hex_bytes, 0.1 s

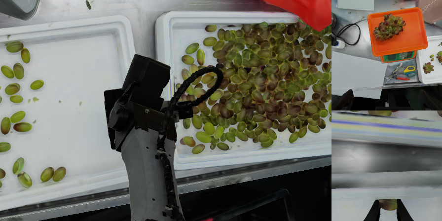R 341 1015 -31, 27 96 2, 13 -2 -99, 25. L -300 668 -114, -1 88 47, 100 -2 4, 93. Camera 1054, 39 92 -2, 92 -39 0

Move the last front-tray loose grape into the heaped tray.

8078007FE807804805BD9800800800800800800000
